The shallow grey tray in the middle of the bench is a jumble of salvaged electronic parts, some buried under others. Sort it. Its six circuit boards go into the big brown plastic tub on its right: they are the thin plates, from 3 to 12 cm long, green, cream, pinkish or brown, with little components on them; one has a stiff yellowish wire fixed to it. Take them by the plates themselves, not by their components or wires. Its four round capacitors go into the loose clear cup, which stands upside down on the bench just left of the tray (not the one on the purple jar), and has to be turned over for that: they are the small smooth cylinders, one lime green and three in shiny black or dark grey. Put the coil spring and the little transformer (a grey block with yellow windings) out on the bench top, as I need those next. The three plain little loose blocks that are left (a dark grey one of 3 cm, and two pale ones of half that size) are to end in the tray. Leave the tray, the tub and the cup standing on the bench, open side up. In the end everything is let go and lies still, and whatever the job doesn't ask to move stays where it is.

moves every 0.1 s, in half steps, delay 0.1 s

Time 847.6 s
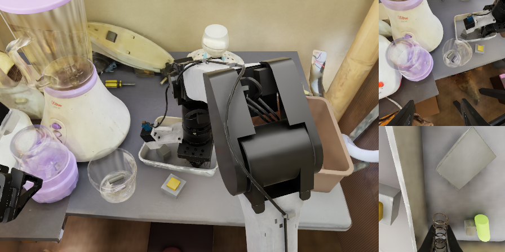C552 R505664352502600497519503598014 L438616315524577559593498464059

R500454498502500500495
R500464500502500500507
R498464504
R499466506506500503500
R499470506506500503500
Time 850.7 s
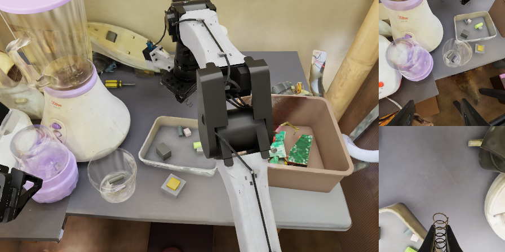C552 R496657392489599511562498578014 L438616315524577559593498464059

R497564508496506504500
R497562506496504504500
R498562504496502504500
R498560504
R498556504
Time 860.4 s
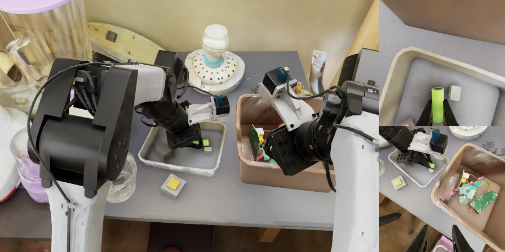C552 R536624335472583548588501548031 L507665365548587505512499401014

L497502492498500502495
L495502492498500502495
L495492493498500502507
L494480495
L490450503
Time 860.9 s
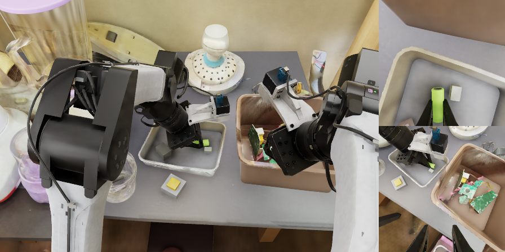C552 R536624335472583548588501548031 L507665365548587505512499401013

L487422509
L491422513
L495436512
L494456501
L494462501
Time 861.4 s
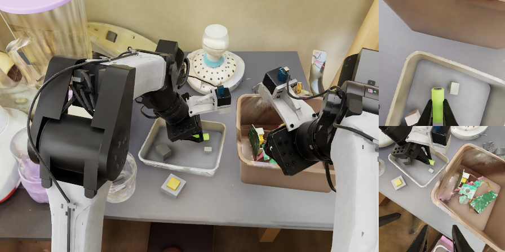C552 R536624335472583548588501548031 L507660365547588502513496401013

L495460508506502497500
L495460510508502497500
L497460512508502497500
L497464512508500497500
L499474510506500497500
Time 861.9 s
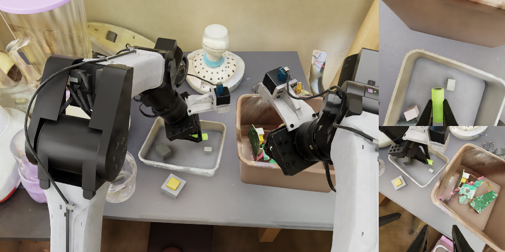C552 R536624335472583548588501548031 L506658365547588502512496401013

L502490504
hold
L502506498
L502506498
L502504498
L502504498
L502504498
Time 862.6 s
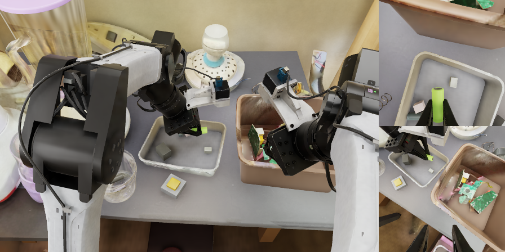C552 R536624335472583548588501548031 L506655366547588505512499401013

L502506498
L500506498
L500506500
L500506500
L500506500
L500506500
L500506500
L500506500
L500506500
L500470500500498500500
L498434500502496500500
L494392497504486504500
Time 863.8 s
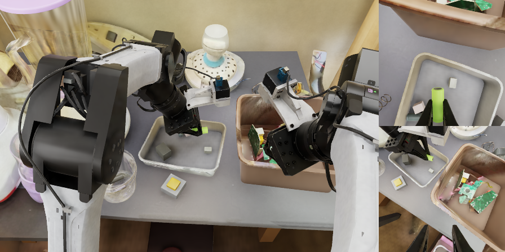C552 R536624335472583548588501548031 L506654366548588504512498401013

L491358493505476508500
L475342482505464514500
L462346473504456518500
L444372457498450522500
L430398446492446525500
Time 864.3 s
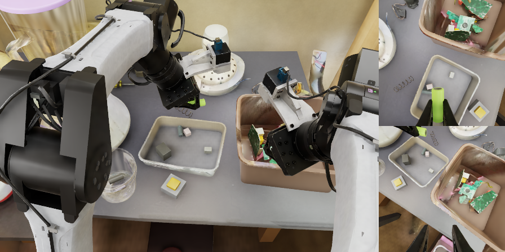C552 R536624335472583548588501548031 L503631367544589515528502404013

L421426441490448525500
L415442440490450525500
L420456447492458523500
L413476444490460523500
L409494440488460525500
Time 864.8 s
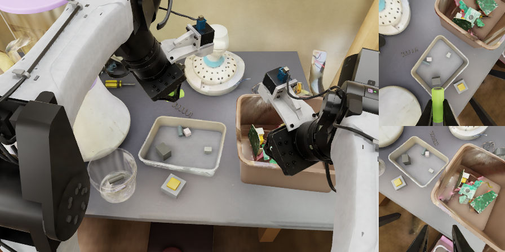C552 R536624335472583548588501548031 L492618358529594520551502414013

L417502441488464523500
L419512443490464523500
L420522447490464525500
L426526451490466523500
L429536458490468523500
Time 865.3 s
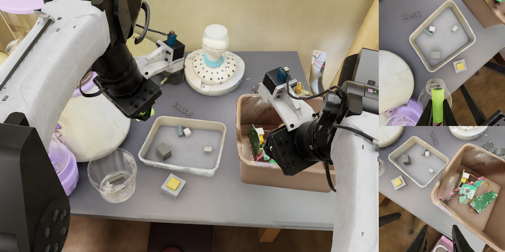C552 R536624335472583548588501548031 L479621348515598514567500426013

L435548460490470521500
L439552465492472521500
L446558475496480518500
L453560484499488516500
L457566488501492512500
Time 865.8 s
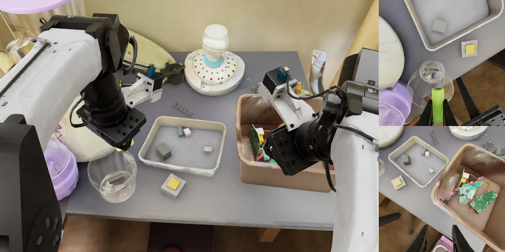C552 R536624335472583548588501548031 L470634340505600504577498436013

L468542495505496510500
L472544500503498510500
L478546504501500510500
L476556500497500510500
L478556496495500510500
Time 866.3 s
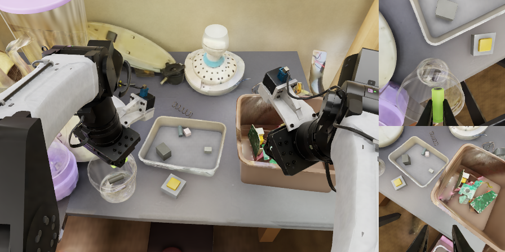C552 R536624335472583548588501548031 L466644338504600502579498439013

L480550496495502510500
L482540496497502510500
L484534499497502510500
L482530494495500510500
L482524494495500510500
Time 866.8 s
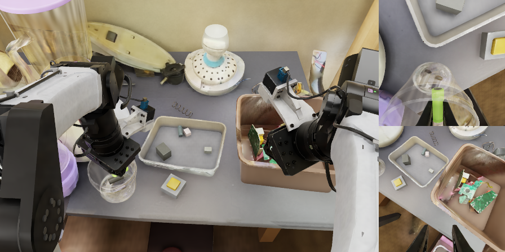C552 R536623335472583548588501548031 L465652338504600499579497439013

L483524492495500510500
L483524490495502510500
L485526489495502510500
L485522489495502510500
L485518489495500510500
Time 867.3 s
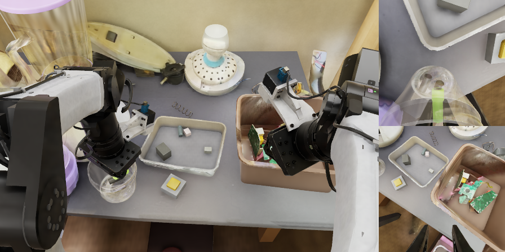C552 R536623335472583548588501548031 L465655338504600498579496439013

L485514491495500510500
L485514489495500510500
L485512489495500510500
L485510489497500510514
L485508489497500510506
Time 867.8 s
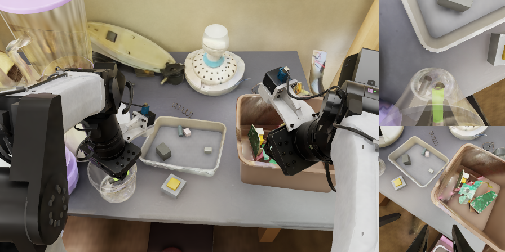C552 R536623335472583548588501548031 L465656339504600498579496439016

L485508487497500508500
L487506489497500508495
L491502493
L494500499
hold
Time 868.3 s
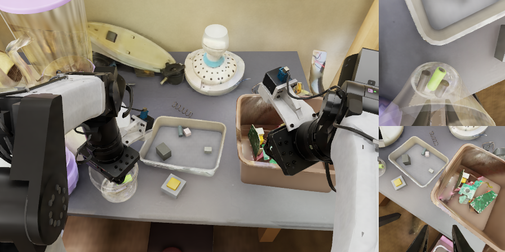C552 R536623335472583548588501548031 L463658337500600496579498439019

hold
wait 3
L502474500
L502452500
L502422504504500498500
L503396508508498499500
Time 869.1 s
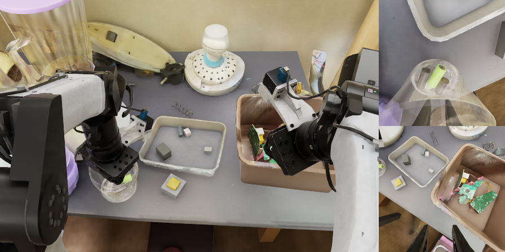C552 R536623335472583548588501548031 L463656337499600495579498439019

L509384513514490497500
L515386511514482497500
L534414523514470495500
L553440537517462491500
L568474550515458489495
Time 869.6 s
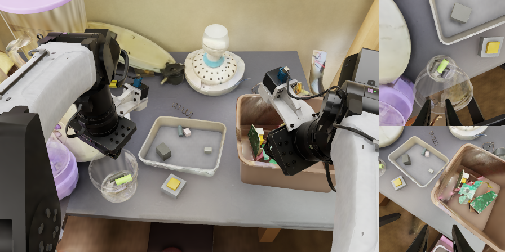C552 R536623335472583548588501548031 L465638342500600504584503445019

L571498560513456489495
L563510564513460489500
L564520570509460489495
L566516572509458489495
L564510574509460489500
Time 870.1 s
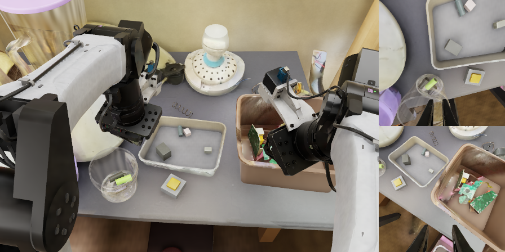C552 R536623335472583548588501548031 L476640350501600509594502465011

L566516572505460490500
L566522570499458490500
L561524564497462492500
L560532553491462493495
L556532543486462497495
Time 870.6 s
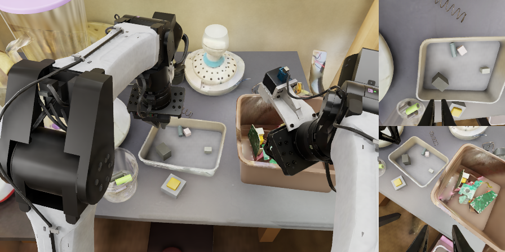C552 R536623335472583548588501548031 L487645363503599510599499486008

L555530539486464497500
L539520517488474497500
L530520507488480499500
L526516506488486501500
L529520513490488501500
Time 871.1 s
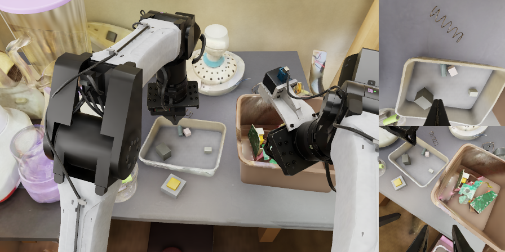C552 R536623335472583548588501548031 L494650370502600505600498502001

L529524509488492501500
L524522500488492501500
L522518502490494501500
L520516500492494501500
L522516502492494501500
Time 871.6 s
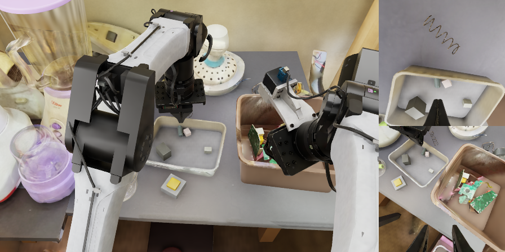C552 R536623335472583548588501548031 L497654374501600501600499507001

L524516500492494501500
L520514500492496501500
L517510493494498499500
L513506493494498499500
L511506493
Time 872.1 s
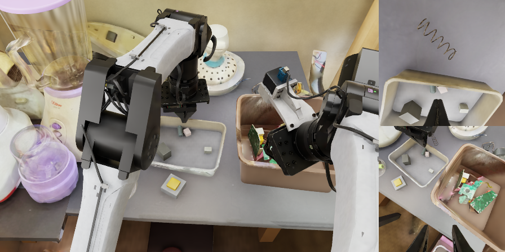C552 R536623335472583548588501548031 L498656375500600499600500509001

L511504493
L512506495
L512506495
L510504497
L504502496
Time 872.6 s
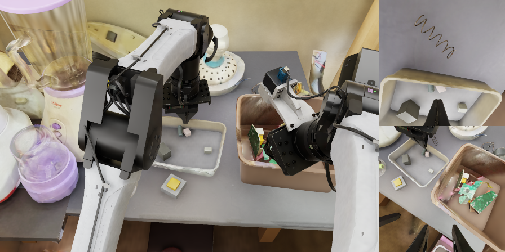C552 R536623335472583548588501548031 L499656374501600497600500509001

hold
hold
hold
L496512498500500500496
L496522496
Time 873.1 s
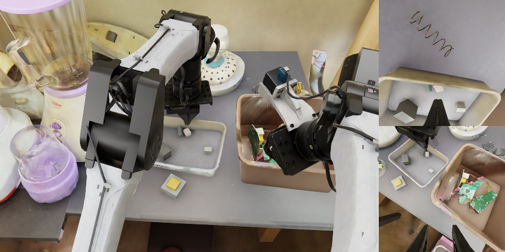C552 R536623335472583548588501548031 L500656374501600497600500509001

L496522496
L498520500
L499514506
L500518504504500498507
L500514504
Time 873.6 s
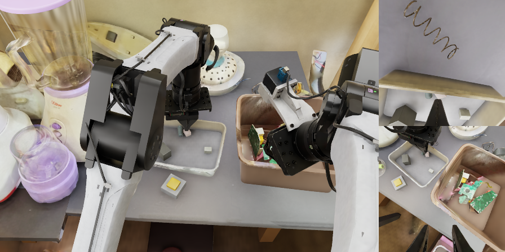C552 R536623335472583548588501548031 L500661373500600495600500509000

L500512504
L499512506
L500512504
L500510502
L500510502
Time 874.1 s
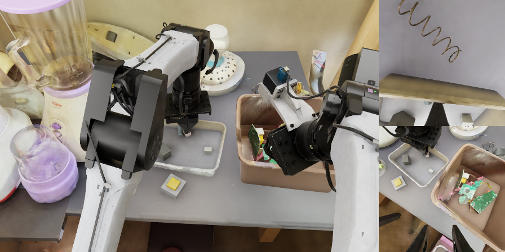C552 R536623335472583548588501548031 L500663373500600495600500510000

L500510502
L498510502
L498510502
L498510502
L500510502
L500510502
L500510502
L506510503
L512508501
L518508500
L524508500
L530508499
L534508499
L528510500
L522510502
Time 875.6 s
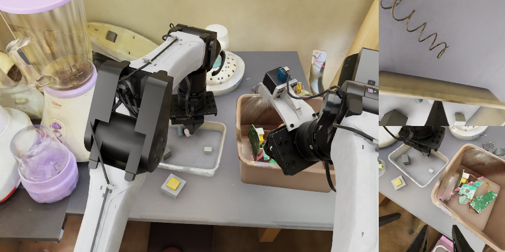C552 R536623335472583548588501548031 L503663372500600496600500510000

L518508502
L516506503
L514502505
L510500505
L504502504
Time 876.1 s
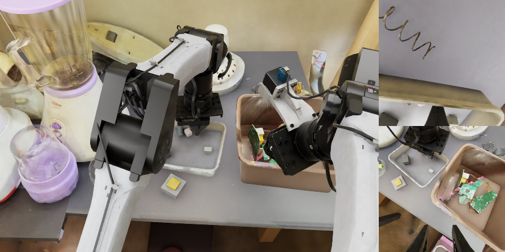C552 R536623335472583548588501548031 L506664372500600496600500510000

L504502504
L504502504
L504502504
L504502504
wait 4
L500494500502500502514
L500492500502500502506
L492478501
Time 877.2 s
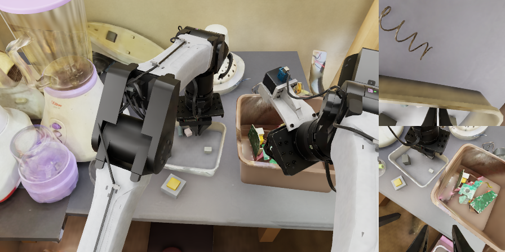C552 R536623335472583548588501548031 L506664372501600496600500510006

L486464501
L470462501502500500510
L460464499500500502510
L452464496500500502506
L456466496
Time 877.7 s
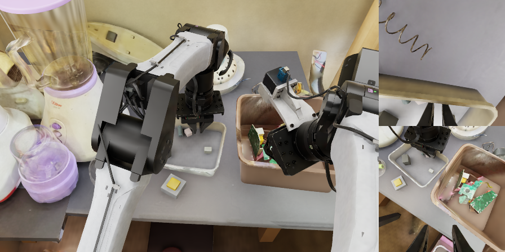C552 R536623335472583548588501548031 L506663373501600497600500510011

L460464495502502500509
L466460495504502500509
L468458495504504500505
L468456499
L466458499
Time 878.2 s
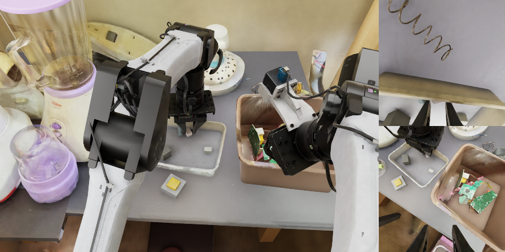C552 R536623335472583548588501548031 L501662373500600495600500510020

L464458497
L470460497
L476462498
L482464496
L484464497
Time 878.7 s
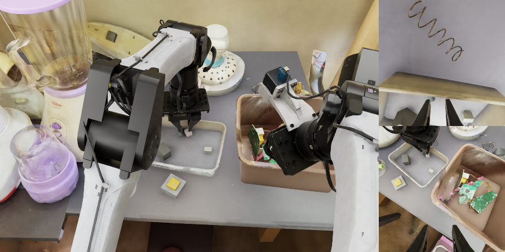C552 R536623335472583548588501548031 L498661373500600495600500510020

L484464497
L484464497
L486466499
L490476501
L492494499
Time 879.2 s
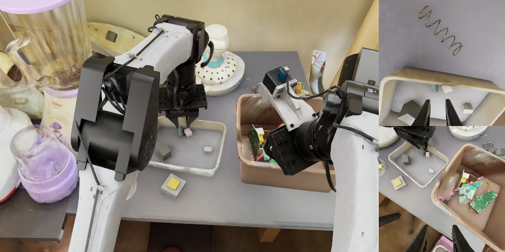C552 R536623335472583548588501548031 L497657373501600498600499509020

L496506496
L496508496
L498508498
L498508498
L500508498
L500508500
L500506500
L502506500
L500506500
L500506500
L502506500
L502506500
L500506500
L500506500
L500506500
L500504500
L500504500
L501512490514500501500
L500520482528504502500
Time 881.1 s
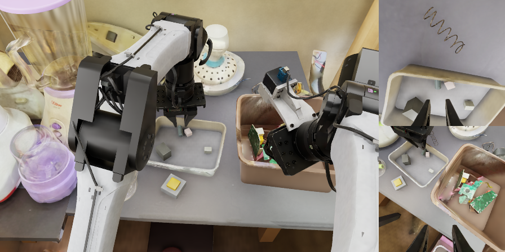C552 R536623335472583548588501548031 L496657372500600498600500509020

L502512478544506504500
L513476509564508500500
L523472538559506495500
L523484554545504494500
L521482562533500493500
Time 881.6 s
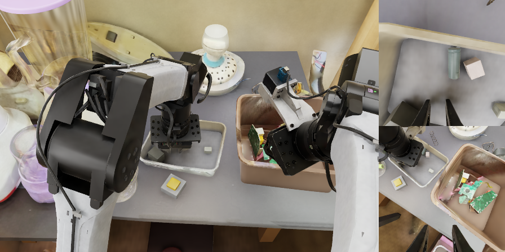C552 R536623335472583548588501548031 L493665362496599510600504505020

L516488544522500496500
L512496529514500497500
L508498519510500499500
L507502515508500499500
L507500513506500499500
